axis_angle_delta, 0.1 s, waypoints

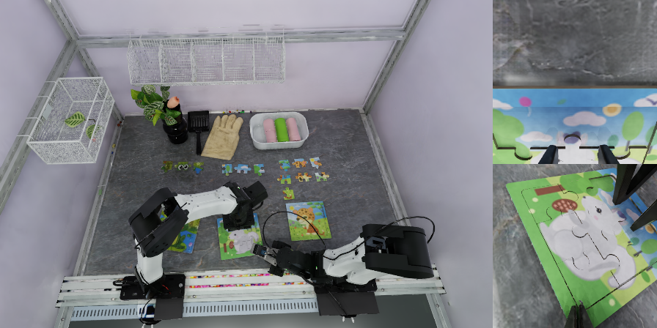R 98 -45 19, 43 67 -60, 90 -36 24, 0. L 191 29 23, 0 -1 -100, 12 -99 1, 30. Camera -144 12 970, 53 -1 -85, -3 -100 0

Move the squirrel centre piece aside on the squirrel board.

right position: 0.0 -0.2 -0.4; rotation: -0.89 0.44 0.03 1.3
left position: 0.0 0.2 -0.2; rotation: -0.37 -0.73 0.57 0.5; gripper: 3.1
